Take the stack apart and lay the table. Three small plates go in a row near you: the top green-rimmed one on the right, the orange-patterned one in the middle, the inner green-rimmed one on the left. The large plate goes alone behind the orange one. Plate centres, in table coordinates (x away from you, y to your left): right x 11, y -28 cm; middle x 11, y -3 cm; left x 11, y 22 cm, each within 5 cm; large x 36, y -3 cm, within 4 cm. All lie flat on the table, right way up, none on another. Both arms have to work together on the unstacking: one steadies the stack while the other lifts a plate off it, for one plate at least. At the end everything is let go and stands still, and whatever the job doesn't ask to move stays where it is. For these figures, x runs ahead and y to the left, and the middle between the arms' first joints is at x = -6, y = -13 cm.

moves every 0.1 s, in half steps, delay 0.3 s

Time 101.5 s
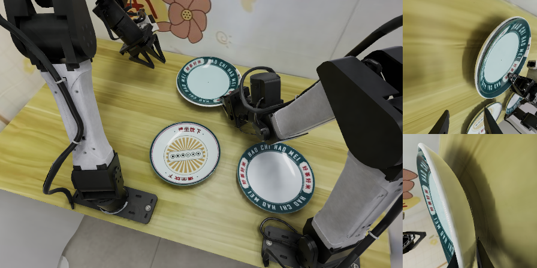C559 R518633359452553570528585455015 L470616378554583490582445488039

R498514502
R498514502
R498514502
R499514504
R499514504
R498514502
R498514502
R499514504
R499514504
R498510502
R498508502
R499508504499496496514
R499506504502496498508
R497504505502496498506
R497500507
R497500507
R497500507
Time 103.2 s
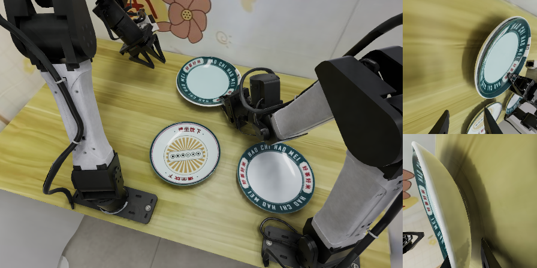C559 R518634359452554569529584454023 L470616378554583490582445488039

R497500507
R497494509502498498515
R496490511502500498515
R496480511504500497524
R499480506502502498517
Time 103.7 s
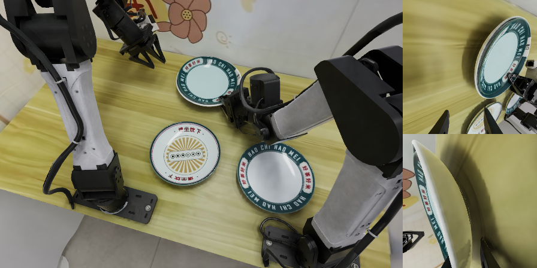C559 R518634359451553569529585455030 L470616378554583490582445488039

R508480497500502498509
R516482487
R523474476
R527468467
R533460464 L512506500500498500500
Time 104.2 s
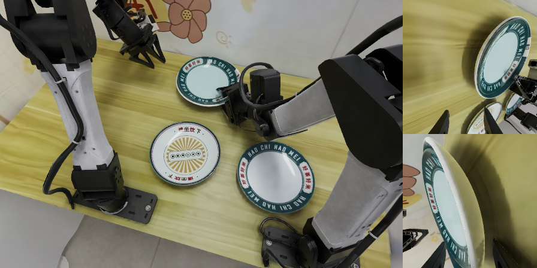C559 R517632360450553568530585456053 L470616378554583490582445488039

R533452466508502499500 L524512500500496500500
R530448483505496495500 L536520496498492500500
R526444500505488493500 L541522487494490499500
R523438527502478488493 L540516485494488499500
R518434548503470483493 L539508488496488499500
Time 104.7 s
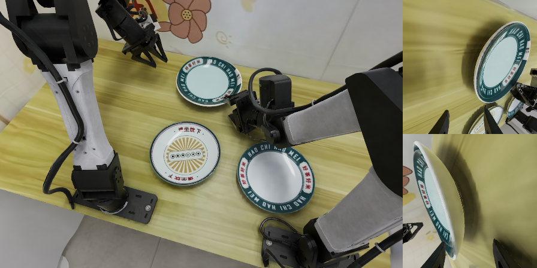C559 R523632350452560564532580449054 L472618380554584493583445487040

R516428564507464481492 L526496488498490498500
R512422575511460480495 L515486490500492498500
R510422577513456480493 L505482491
R511424579513456482495 L501482494
R511430579516458483494 L501484492
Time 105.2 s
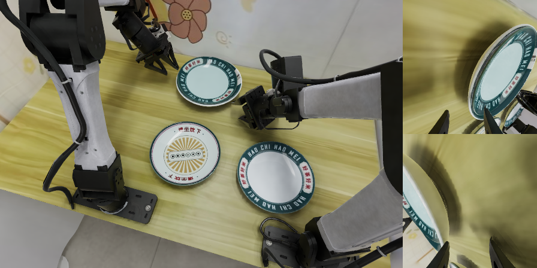C559 R529632350452577541549563439043 L479623379554584492584446493040

R510436577516460483500 L501484494
R501450569520470489493 L501486496
R494460562525480494495 L502490498
R491468548524490496500
R492468540520494499500
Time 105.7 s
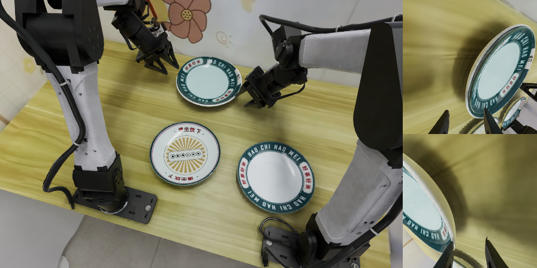C559 R531629358453586520569550448032 L479621378554584494584445494040

R494472539518498499500
R492476540518498499500
R490482540518500499500
R488486540516500497500
R489486534514500498500
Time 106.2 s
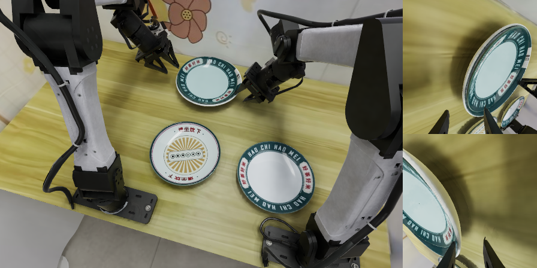C559 R531629360452585520571551453030 L479621378555584494583445494040

R491478530514500498500
R495474529514502498500
R495472529514502496500
R495472529514502496500
R497472529514502496500
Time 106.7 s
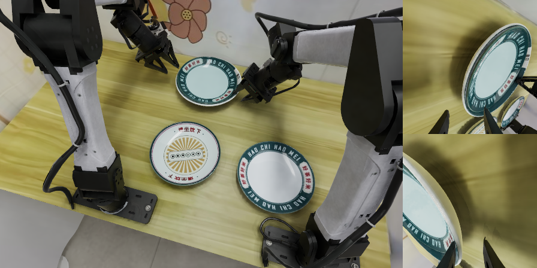C559 R530631361451585521571553454030 L479621378555584494583445494040

R497472529514502498500
R496472525512500500500
R497476517509500503500
R495482509506500501500
R496488503
R498488502
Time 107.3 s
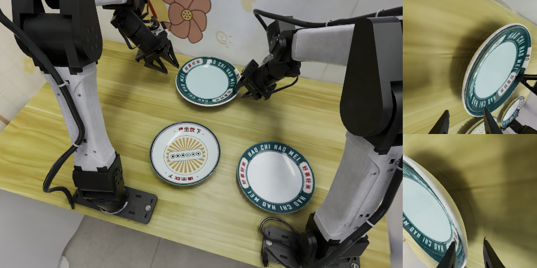C559 R530629364454585525573553456030 L479621378555584494583445494040

R500490500
R500490500
R500490500
R500490500
R500490500
R500492500
R500496500
hold
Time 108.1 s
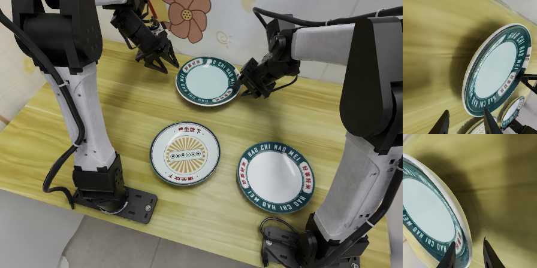C559 R529628365453585526572553456030 L479621378555584494583445494040

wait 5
R501506494 L508516499
R502508489 L516530497
R504510487 L517528493
R506514485 L521528491
R504518487 L519526495
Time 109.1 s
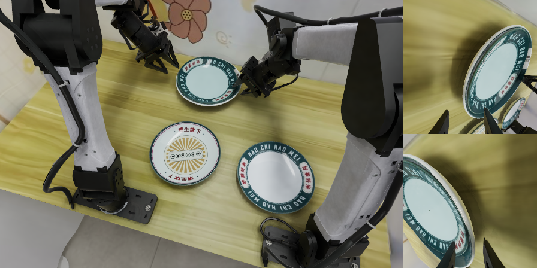C559 R529627366453584527572554457030 L480623379555584496583445493040

R504518489 L519528493
R506518489 L517526493
R506518489 L511522492494500501500
R506520487 L513518494494500501500
R508522487 L515516494
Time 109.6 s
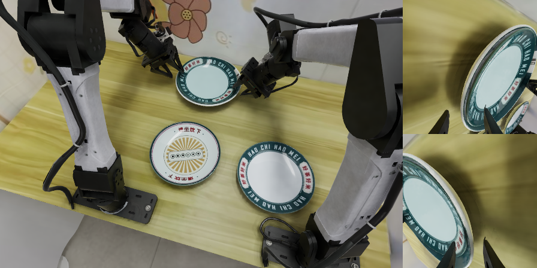C559 R529628365453584528572554457030 L483627378555584496583445492040

R508524487 L521514493
R508524487 L521514493494500501500
R506522487 L513514494
R506520487 L507514495
R506518489 L503514495
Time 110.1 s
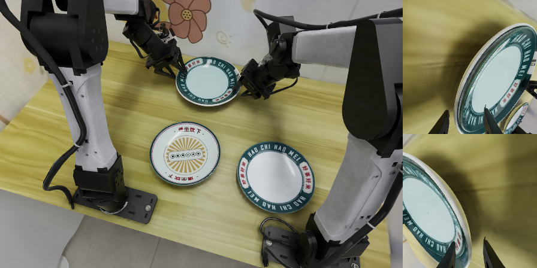C559 R529629365453584528572555458030 L486627378555584496583445492040

R506518489 L504512497
R507516491 L504512497
R505512493 L504512497
R504508497 L504512497
R502506498 L504512497
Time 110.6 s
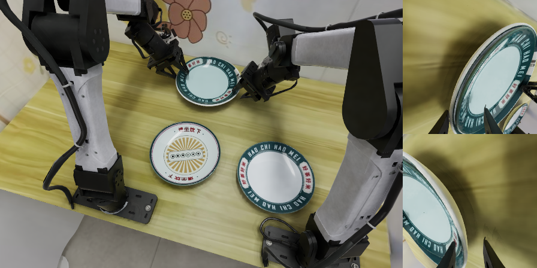C559 R530631363453584527572554457030 L486627378555584495583445493040

R500504498 L502512498
R500506498 L502510498
R500506498 L502508498
R500504500 L500506500
R500504500
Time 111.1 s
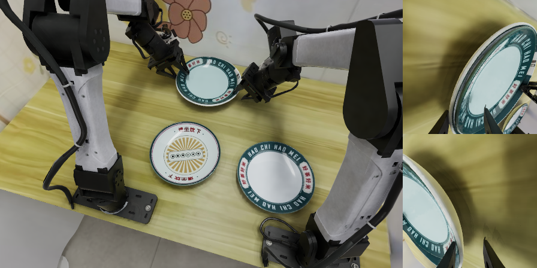C559 R530631363453584527572554457030 L487628377554584495583445493040

hold
R500504500
R500504500
R500504500
hold
R500504500 L498498500
R500506500 L500496500
R500508500 L504494501
R500514500 L508492501
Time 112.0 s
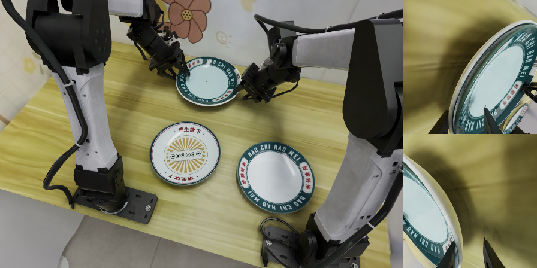C559 R530632363453584526572554457030 L487629377554584494583445494040

R500516500 L510490500
R500522498 L514488500
R497524496 L512488500
R495524495 L514486500
R491524495 L514486502
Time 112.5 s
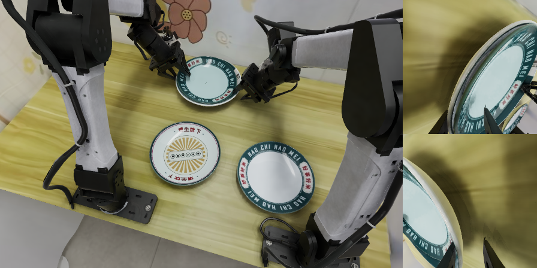C559 R530632364453584528572555458030 L487629377554584494584445495040

R489526496 L512486502
R489526496494502499500 L512486502
R487524496493502497500 L512486502
R484522499493502497500 L512484502
R480520499493502495500 L512484502
